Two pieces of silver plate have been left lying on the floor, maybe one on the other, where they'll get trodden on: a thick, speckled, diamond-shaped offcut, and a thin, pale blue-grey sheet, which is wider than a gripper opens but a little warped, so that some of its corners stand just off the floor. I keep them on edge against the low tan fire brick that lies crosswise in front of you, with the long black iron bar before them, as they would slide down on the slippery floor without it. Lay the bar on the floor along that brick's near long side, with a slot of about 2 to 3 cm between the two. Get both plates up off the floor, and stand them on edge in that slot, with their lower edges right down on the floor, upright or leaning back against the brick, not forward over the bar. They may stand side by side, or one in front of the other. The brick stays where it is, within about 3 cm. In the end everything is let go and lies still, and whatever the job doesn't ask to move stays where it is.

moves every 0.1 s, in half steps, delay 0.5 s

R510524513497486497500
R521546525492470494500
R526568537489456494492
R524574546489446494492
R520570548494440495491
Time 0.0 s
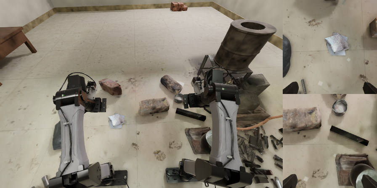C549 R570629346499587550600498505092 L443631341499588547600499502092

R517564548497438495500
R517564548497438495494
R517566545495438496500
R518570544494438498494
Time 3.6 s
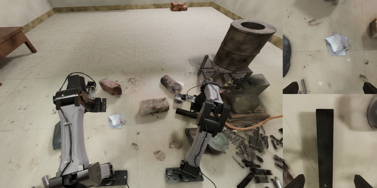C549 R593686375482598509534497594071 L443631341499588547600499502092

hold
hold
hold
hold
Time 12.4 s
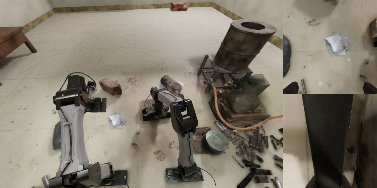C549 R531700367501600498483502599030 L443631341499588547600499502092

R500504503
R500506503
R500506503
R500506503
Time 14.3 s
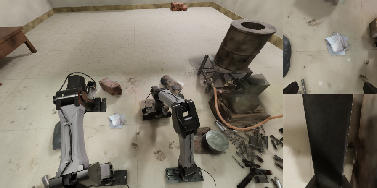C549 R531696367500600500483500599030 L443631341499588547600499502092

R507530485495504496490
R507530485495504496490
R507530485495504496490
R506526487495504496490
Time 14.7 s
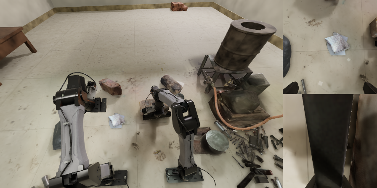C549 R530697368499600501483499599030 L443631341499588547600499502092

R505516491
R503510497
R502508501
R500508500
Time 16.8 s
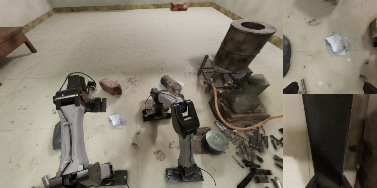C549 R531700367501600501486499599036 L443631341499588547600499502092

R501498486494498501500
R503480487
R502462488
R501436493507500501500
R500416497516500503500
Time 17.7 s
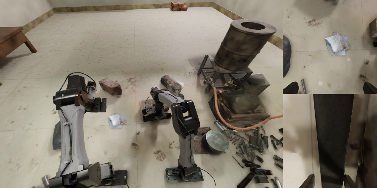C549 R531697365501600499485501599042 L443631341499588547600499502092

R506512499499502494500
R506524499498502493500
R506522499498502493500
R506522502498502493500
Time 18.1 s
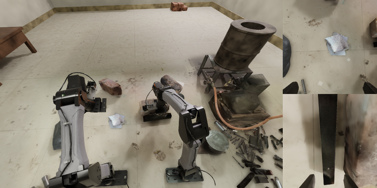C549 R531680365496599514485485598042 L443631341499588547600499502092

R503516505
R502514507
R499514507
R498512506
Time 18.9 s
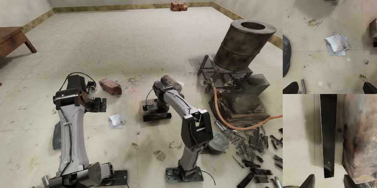C549 R532678364497599517485483597042 L443631341499588547600499502092

hold
hold
hold
R513496500499512504500 L500528513493492496500
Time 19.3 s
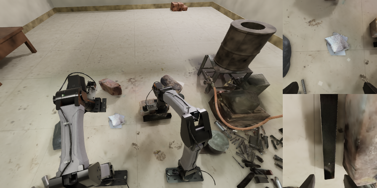C549 R532679364498599516485484598042 L443631341499588547600499502092

R524492502498522509500 L502554525484484494500
R530490501498528512500 L502568533479480493500
R537486499497534516500 L501576543478474492500
R537482497497536519500 L494574545478470495500
R531476497499534520500 L494566542483472496500
R528470497501534521500 L494570542481470497500
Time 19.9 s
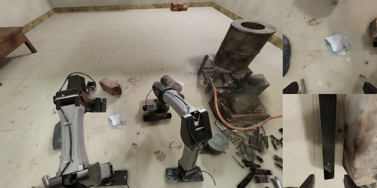C549 R532679364498599516487483598042 L443633341500589546600498504092

R528464495501536524500 L495576540480470496500
R526462493502532523500 L497570539481472497500
R528460492502534523500 L497576539480470496500
R529460490501536521500 L499578538477470496500
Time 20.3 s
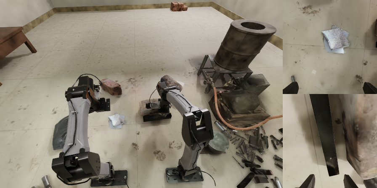C549 R538680365497599515503485599042 L444645346501594533599494514092

R525462489501534521500 L499572536478472498500
R529462487499534523500 L499574536477472496500
R529460487499536523500 L498570540480472496500
R527460486501532521500 L498558540481474497500
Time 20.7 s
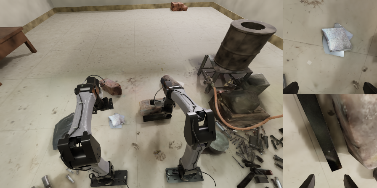C549 R543679366493599515521487597042 L444656352501597522596493527092

R527460486501534521500 L501562543481474497500
R526458485499534523500 L504564542480472496500
R524460486501532521500 L506560536481474495500
R529458487499536523500 L509566533479474493500
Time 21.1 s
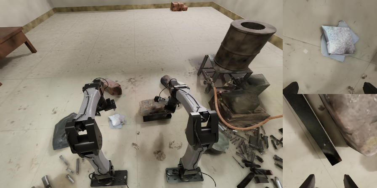C549 R548678367490598516538489592042 L445669356503600509591494540092

R530454489501540524500 L513570529479476493500
R522454489503532521500 L512552520484482494500
R526450493503536521500 L517554511487486494500
R528446495504540524500 L521552507491490495500
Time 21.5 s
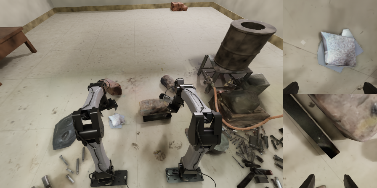C549 R554677367486598517554493584042 L444680363505600499585497552092

R538446495504546527500 L519538508495494496500
R543440499504550527500 L517530501494496495500
R540438502507550526500 L514520493493498496500
R539436503507550526500 L513518487491498495500
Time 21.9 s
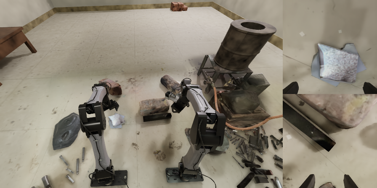C549 R560676366483597517569499572042 L444691367506599491580501561092

R536440501507546526500 L511518486490498497500
R530440501506542524500 L513516485490498497500
R522444502506536521500 L511516486490500497500
R509448502507524516500 L509510486493500496500
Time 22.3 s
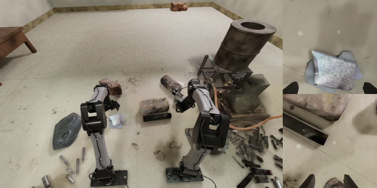C549 R567675365479596519584507555042 L445695370507599492578500563092

R507452501508520515500 L505504488494500498500
R510454500508518515500 L503498490
R513454500508518512500 L501496493
R514452501508518512500 L501496493
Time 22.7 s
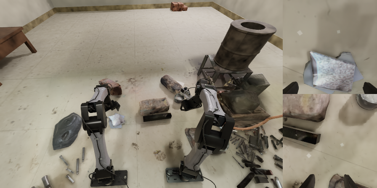C549 R574672366476594524593515533042 L445696370507599491577500563092

R513452503508518512500 L501496493
R510454503508516512500 L501498496
R506458502510512510500
R500462500508506509500
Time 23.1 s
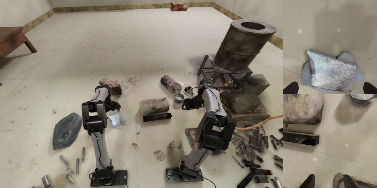C549 R576671366475593526595520523042 L446697369509599489577500563092

R497464500509504508500
R497464500508502506500
R499464502508502506500
R499466502509502505500
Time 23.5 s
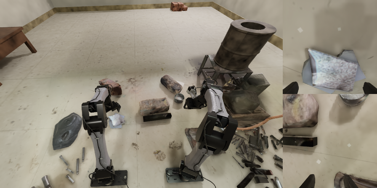C549 R579669366474593528596522515042 L446697368509599488577501563092

R498474499507500504500
R497484497
R497490497
R500496500
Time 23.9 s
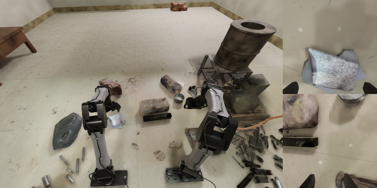C549 R579668366473592529596524513042 L446697368509599488577501563092

hold
hold
hold
L503506500
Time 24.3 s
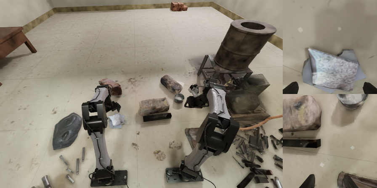C549 R579665366471591531596526513042 L447697368509599488577501563092

L507516501
L510524500
L512530502
L506534508
L503534513507500501500
L500528516507500501500
L499526517507500501500
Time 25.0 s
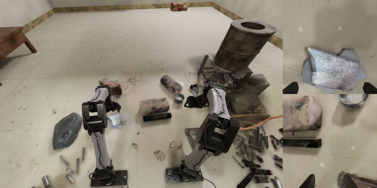C549 R579665366471590531596526513042 L447698367509599487578502563092

L499526517507500501500
L499530514
L498532512
L498532512
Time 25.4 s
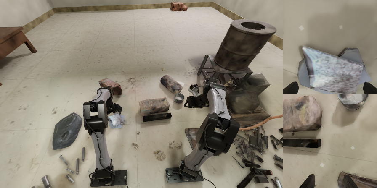C549 R579665366471590532596526513042 L449701366509598485578503563092

L500528513
L500524513
L500520513
L498518512
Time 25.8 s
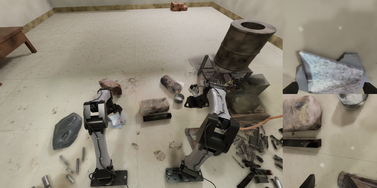C549 R579665366471590532596526513042 L449703366509599486578502563092

L500516510503500500460
L500516510503500500460
L496514505502500501460
L493516502500500503460
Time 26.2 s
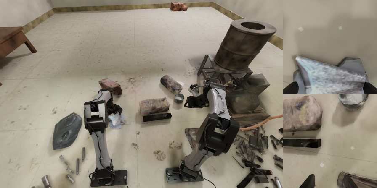C549 R579665366471590532596526514042 L449705366509599486578502563092

L490518500499500502460
L486516491496500505474
L485516487493500505491
L487516487493502505500
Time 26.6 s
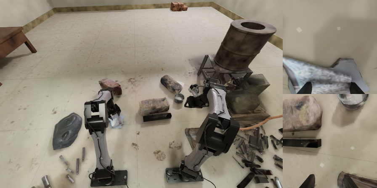C549 R579665366471590532596526514042 L450705368510599488578500563050

L487516487493502505500
L486516489493502505500
L487516487493502505500
L487516487493502505500
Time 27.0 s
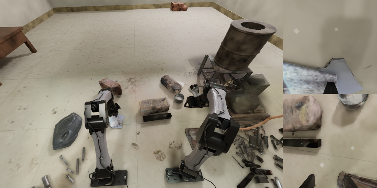C549 R579665366471590532596526514042 L451704370511599491578497563000

L487516487493502505500
L487516487493502505500
L487516487493502505500
L487516487493502505500
L487516487493502505500
L487516487493502505500
L487516487493502505500
L487516487493502505500
L487516487493502505500
L486516489493502505500
L487516487493502505500
L489506488493502505500
L491494492493502505500
L491486492493502505500
L491478492493502505500
L483476489493502505522
L477474486495502506522
L472476487498502506539
L471478489498504506524
L466478485499504504513
L464480483499504504524
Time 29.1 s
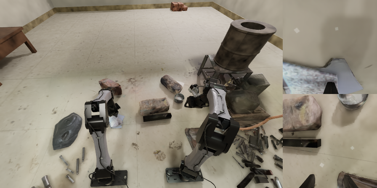C549 R579665366471590532596526514042 L451704369512599490578497563003

L466480482498504506524
L473480483499504507536
L477478486501504506525
L481478489501502506513
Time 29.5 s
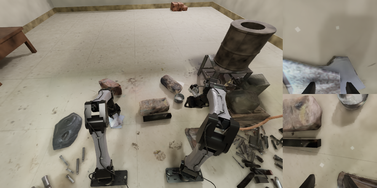C549 R579665366471590532596526514042 L451704368512599488578498563044

L479474493502502507500
L479474493502502507500
L479474493502502507500
L482474493
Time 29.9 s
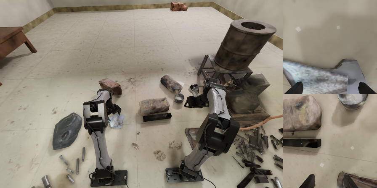C549 R579665366471590532596526514042 L448705367512599487578499562085

L489474494
L495478496
L500488497
hold
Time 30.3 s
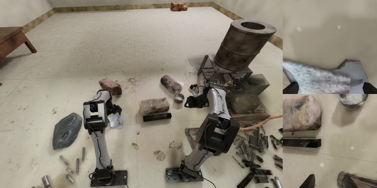C549 R579665366471590532596526514042 L448705367511599487579500562091

hold
hold
hold
hold
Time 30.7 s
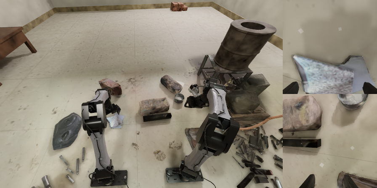C549 R579665366471590532596526514042 L446702366508599488579501561091

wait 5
L500504500500500497500
L498506499
L497508500501500496500
L496510499
L496512499502498494500
L499514502504500495500
L501516506507500495500
L500516513508500496500
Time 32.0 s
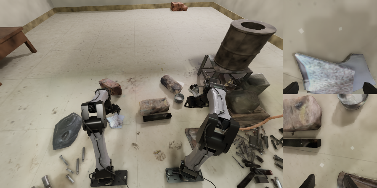C549 R579665366471590532596526514042 L446701366508599488579501561091

L500516518508500496500
L501514521510500498500
L499518520508500496500
L499522517508500496500
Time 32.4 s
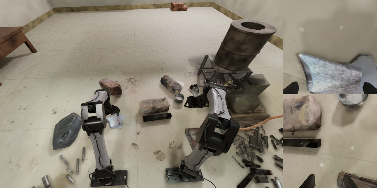C549 R579665366471590532596526514042 L445703363509598485579502561091

L500520516508498496500
L501520514505498497500
L500514516505498497500
L500512516505498497500
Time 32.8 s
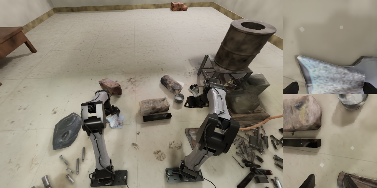C549 R579665366471590532596526514042 L445704363509599486579502561091

L500512516505498497500
L500512516505498497500
L501512514505498497500
L502512510
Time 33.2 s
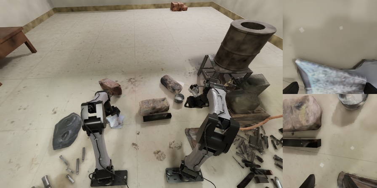C549 R579665366471590532596526514042 L445705363509599486579501561091

L503510505
L504510501
L503506497
L503506497
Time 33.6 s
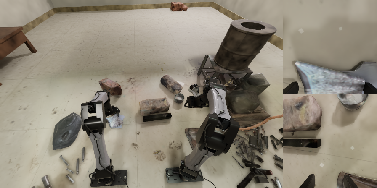C549 R579665366471590532596526514042 L444705364509599488579500561091

L503506497
L503506497
L503506497
L501506496
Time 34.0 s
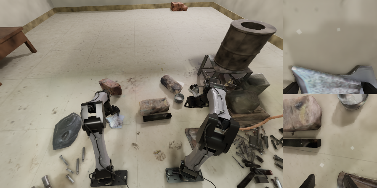C549 R579665366471590532596526514042 L444706366510599490579498562091

L501504496
L501504496
L501504496
L501504496
L500504497
L500504497
L500504497
L501504496497502500460
L501504496497500500460
L501504496497500500460
L499504494497500500460
L498504496497500500460
L498504496
L499504494
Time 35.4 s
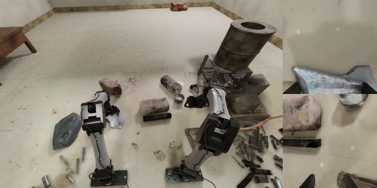C549 R579665366471590532596526514042 L445706366511599490579497562083

L499504494
L501504496
L501504496
L501504496
L499504494
L498502496
L499504494
L501502496
L501504496
L501504496
L499502494
L499484494
L501464496
L504444495499502502490
L508424496
L528398500510502503490
L547376506523502506490
L581356512538504511490
L566364511538502511490
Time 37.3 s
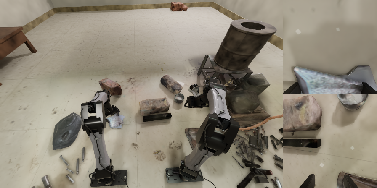C549 R579665366471590532596526514042 L445706366511599490579497562083

L573360522548502511490
L577372530557498513490
L588374532563498515490
L594372537567500514490
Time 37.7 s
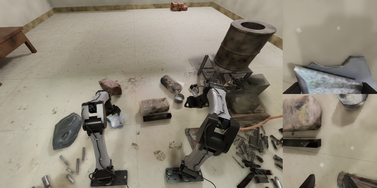C549 R579665366471590532596526514042 L449703365510599490579498561083

L588372547568498512490
L566382549566494511490
L560386550566492511490
L565386546568492509490
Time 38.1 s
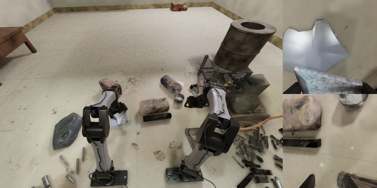C549 R579665366471590532596526514042 L463691364505600503582494557083

L566380549567494506490
L572376552570494503490
L572372554574494502490
L566374552572494500490
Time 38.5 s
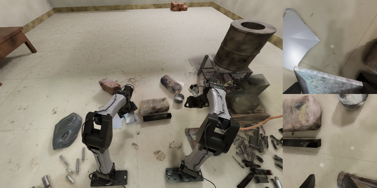C549 R579665366471590532596526514042 L478684364499598520585490551083

L570372553575494500490
L575368554577494499490
L552372553569492495490
L544374550563492493490
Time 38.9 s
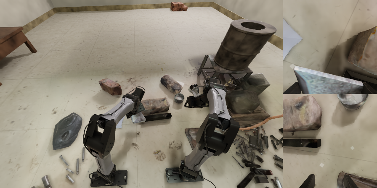C549 R579665366471590532596526514042 L490682366494593536588488546083

L549380551565490494490
L567380551571492496490
L571386546568494494490
L582396545568494494490
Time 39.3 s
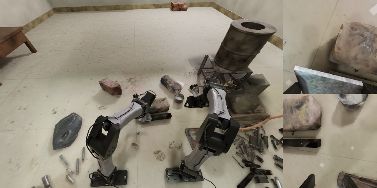C549 R579665366471590532596526514042 L502679367491585552591486540083

L578400547569492495490
L555398546563490493490
L555394543560492490490
L554388542563492490490
